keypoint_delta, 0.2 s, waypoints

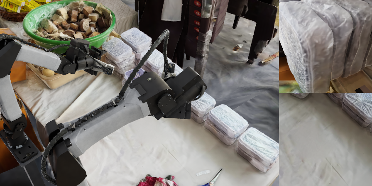R 78 599 588, 7 71 70, 99 0 -10, 93. L -170 762 1038, 49 43 76, -30 90 -32, 76. Camera 917, 0 68 73, 100 0 0

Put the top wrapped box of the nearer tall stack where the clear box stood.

R500500500496500500505500499 L484519508558430522517420475
